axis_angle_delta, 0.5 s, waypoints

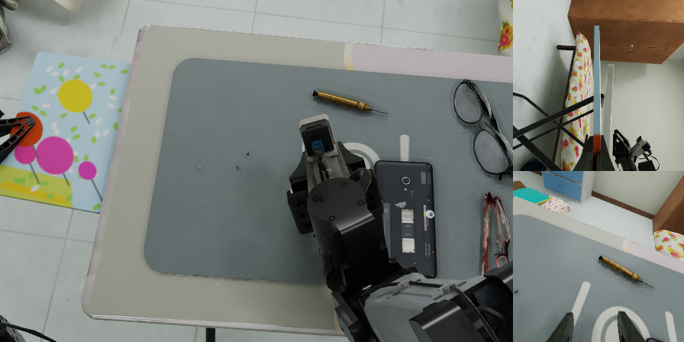R 343 -22 49, 85 31 -44, 43 -88 21, 41. L 316 382 -23, 78 -62 -6, 9 2 100, 5. Camera -1 -23 860, 35 9 -93, 25 -97 0

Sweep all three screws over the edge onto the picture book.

right position: 0.4 1.4 -0.5; rotation: 0.80 -0.32 -0.51 1.1; gripper: 4.2
left position: 0.0 -0.1 0.5; rotation: -0.76 -0.55 -0.35 1.4; gripper: 0.0
